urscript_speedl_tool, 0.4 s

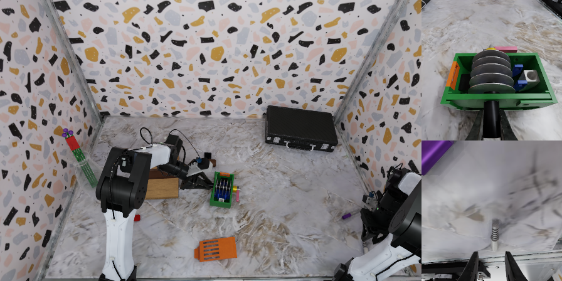R 537 798 301, -7 96 -27, 98 1 -21, 30. L 12 795 486, 85 51 -14, -15 -2 -99, 18. Camera 848, 2 75 66, 100 -3 0

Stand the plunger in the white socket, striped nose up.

speedl(in_tool([0.001, 0.001, 0.033, 0.00, 0.01, 0.00]), a=5) # right
rq_move(174) # right
speedl(in_tool([0.000, 0.000, 0.000, 0.00, 0.00, 0.00]), a=5) # left
rq_move(222) # left
